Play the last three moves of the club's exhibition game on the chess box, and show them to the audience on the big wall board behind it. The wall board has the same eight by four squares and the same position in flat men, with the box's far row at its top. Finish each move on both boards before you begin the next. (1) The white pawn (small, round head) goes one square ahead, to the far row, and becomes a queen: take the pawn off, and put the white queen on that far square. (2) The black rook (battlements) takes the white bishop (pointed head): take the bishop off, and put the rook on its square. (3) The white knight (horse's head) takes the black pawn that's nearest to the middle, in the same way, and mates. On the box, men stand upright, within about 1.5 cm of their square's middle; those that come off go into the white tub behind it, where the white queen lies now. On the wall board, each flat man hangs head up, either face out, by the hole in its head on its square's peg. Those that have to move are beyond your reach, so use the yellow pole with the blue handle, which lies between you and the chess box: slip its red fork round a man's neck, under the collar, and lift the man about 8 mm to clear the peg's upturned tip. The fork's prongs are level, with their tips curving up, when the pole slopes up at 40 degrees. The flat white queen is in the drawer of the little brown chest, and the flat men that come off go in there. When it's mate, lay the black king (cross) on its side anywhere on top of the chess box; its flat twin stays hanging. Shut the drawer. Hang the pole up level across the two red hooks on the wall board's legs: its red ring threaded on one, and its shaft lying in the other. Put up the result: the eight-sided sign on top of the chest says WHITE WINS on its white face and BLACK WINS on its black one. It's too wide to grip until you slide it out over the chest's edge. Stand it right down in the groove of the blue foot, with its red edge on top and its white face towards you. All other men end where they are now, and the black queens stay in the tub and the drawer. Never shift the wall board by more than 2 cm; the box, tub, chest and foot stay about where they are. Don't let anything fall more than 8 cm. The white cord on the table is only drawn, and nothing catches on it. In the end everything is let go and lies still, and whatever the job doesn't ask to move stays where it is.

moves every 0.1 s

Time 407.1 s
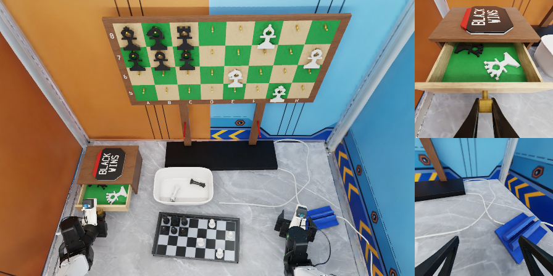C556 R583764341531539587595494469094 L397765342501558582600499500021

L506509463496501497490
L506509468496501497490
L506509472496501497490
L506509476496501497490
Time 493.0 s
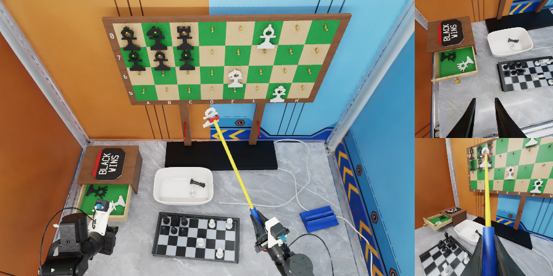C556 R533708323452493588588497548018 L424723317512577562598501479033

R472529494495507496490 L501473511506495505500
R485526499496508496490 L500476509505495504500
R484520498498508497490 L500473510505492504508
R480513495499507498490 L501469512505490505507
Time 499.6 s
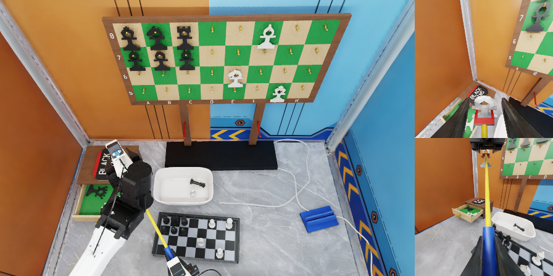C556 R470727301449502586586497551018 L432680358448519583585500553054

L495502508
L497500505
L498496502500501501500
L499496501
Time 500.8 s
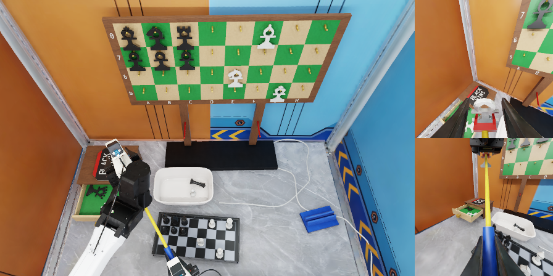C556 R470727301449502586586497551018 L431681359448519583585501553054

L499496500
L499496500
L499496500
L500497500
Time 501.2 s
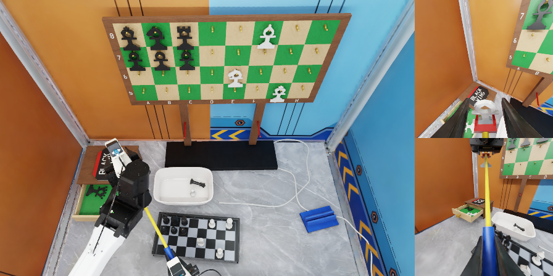C556 R470727301449502586586497551018 L431680359448518583585501553054

hold
hold
hold
L500500500500500500495
L500499500500500500495
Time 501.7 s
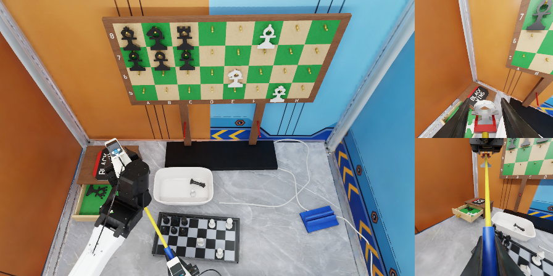C556 R470727301449502586586497551018 L431680359448518584585501552051

L500500500500500500490
L500500500500500500490
L500501500500500500490
L500501500500500500490
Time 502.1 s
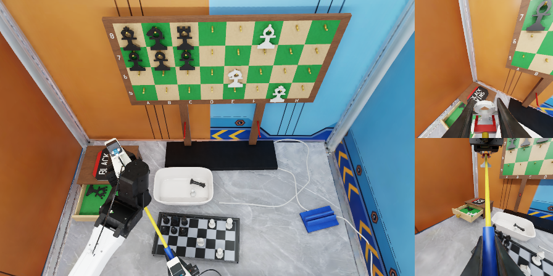C556 R470727301449502586586497551018 L431680359448518584585501552037

L500501500500500500490
L500501500500500500490
L500501500500500500490
L500501500500500500495
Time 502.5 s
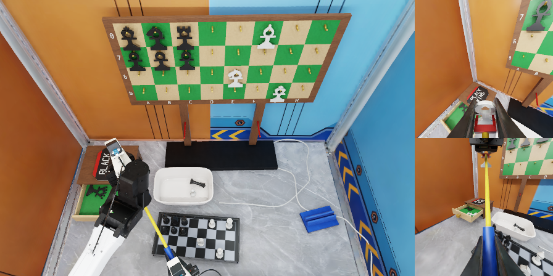C556 R470727301449502586586497551018 L431680359448518584585501552031

L500501500500500500495
L500501500500500500495
L500500500500500500505
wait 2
L498491502
L495481503
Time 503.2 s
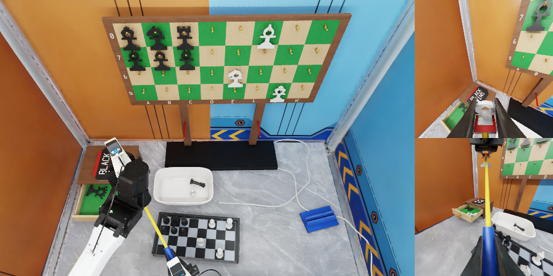C556 R470727301449502586586497551018 L431678360448518584585500552031

L487479511501500499500
L479485517501500499500
L471499507
L469508494497502501500
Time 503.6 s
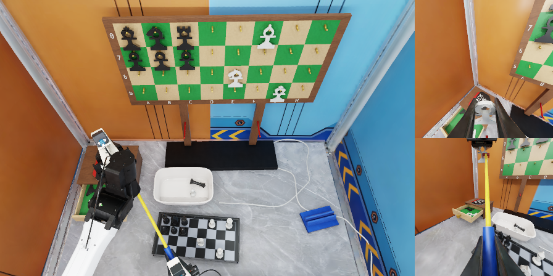C556 R470727300449501586586497551018 L422674363446518583584499555031

L469510482497503501500
L472513479493505502500
L474516482490506502500
L481522488488507502500
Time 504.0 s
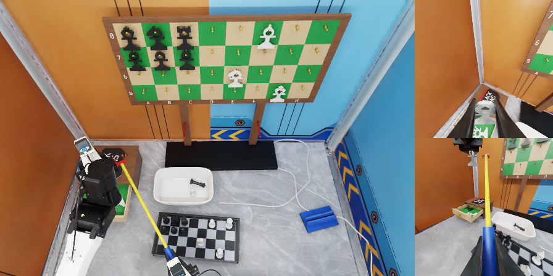C556 R470727300449502586586497551018 L411678358447522582584504554031

L487538495481508503500
L491546499477510503500
L495540500480508502500
L494544500479509501500
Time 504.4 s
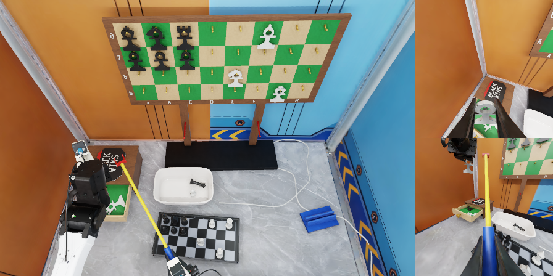C556 R470727300449502586586497551018 L406687357452534581587514547031

L493550501477509501500
L494544501480507501500
L492544501480508500500
L492542501480510499500
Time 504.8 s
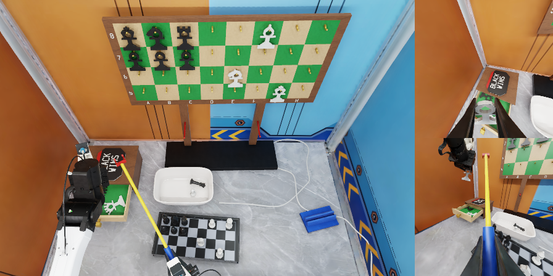C556 R470727300449502586586497551018 L403698358456548576590522538031

L487546500478510497500
L487550500476510496500
L495540500481509496500
L496537500482509495500
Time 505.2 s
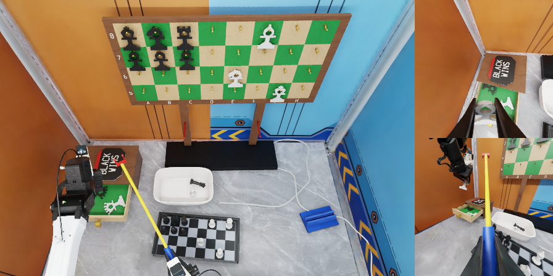C556 R470727300449502586586497551018 L397713358463565567593527526031

L495536499483509493500
L493530500485508494500
L492536499484508492500
L494539498484509491500
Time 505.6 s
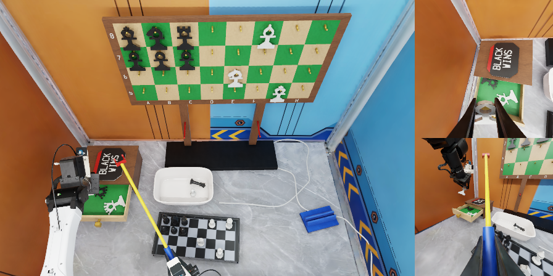C556 R470727300449502586586497551018 L393723358470576558595525517031

L495533499486508491500
L494536498485507489500
L494538499485508488500
L495533498487507488500
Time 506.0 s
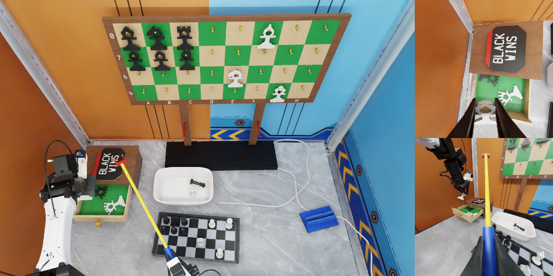C556 R470727300449502586586497551018 L388734359481586548598517509031

L496538496486507488500
L498540496485507488500
L500534498487506489500
L502537497487504490500
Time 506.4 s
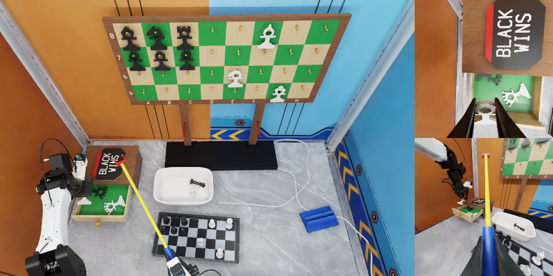C556 R470727300449502586586497551018 L385746360491593537600509503031

L505538495487503492500
L506537495488502493500
L506535495489502494500
L505529495491501495500
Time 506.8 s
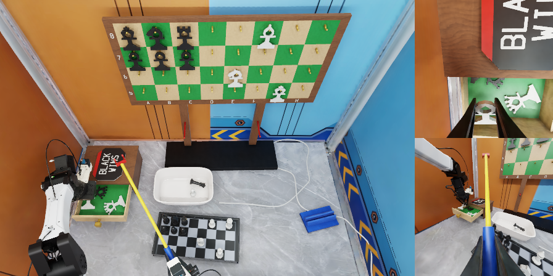C556 R470727300449502586586497551018 L385757359496596527600504500031

L505523495492501495500
L505515495494500496500
L505509495496500497500
L504505495497500497500
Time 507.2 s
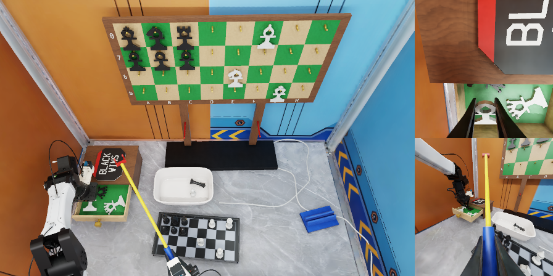C556 R470727300449502586586497551018 L385761359498597524600503500031

L504503495497500497500
L504503495497500497516
L504503495497500498516
L504503495497500498511
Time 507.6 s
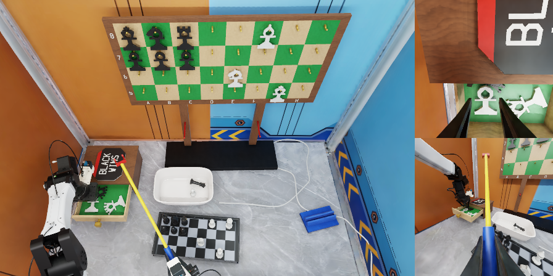C556 R470727300449502586586497551018 L385761359498597524600502500046

L504503495497500498500
L504503495497500498500
L504503495497500498500
L504503495497500498500
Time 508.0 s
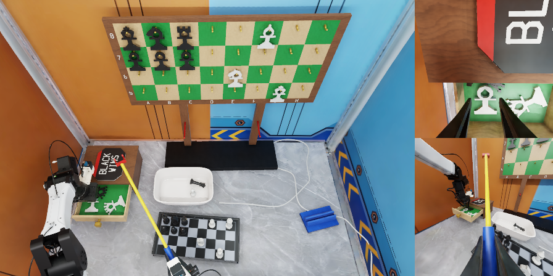C556 R470727300449502586586497551018 L386761359498597523600502500046

L503503496498500498500
L503496495
L504489493501500499500
L503478494504500501500
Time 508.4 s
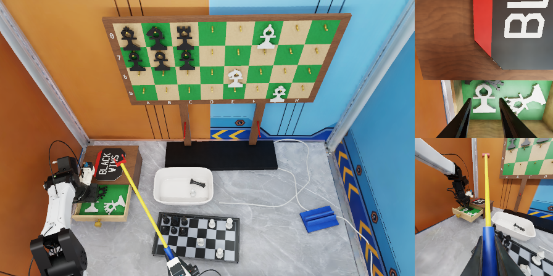C556 R470727300449502586586497551018 L386761358499598522600501500046

L503466496507500502500
L501457499510500503500
L500453502512500504500
L500465502509491500511
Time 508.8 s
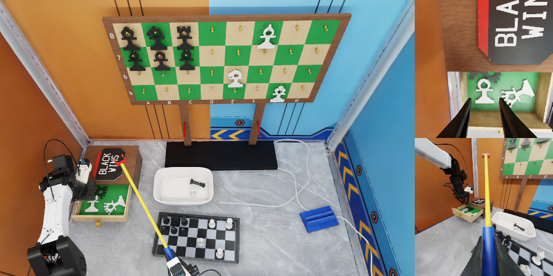C556 R470727300449502586586497551018 L386752358497596529600503500049

L500476501507482496511
L501484501506466489506
L501488500505452484500
L501488500506443480500
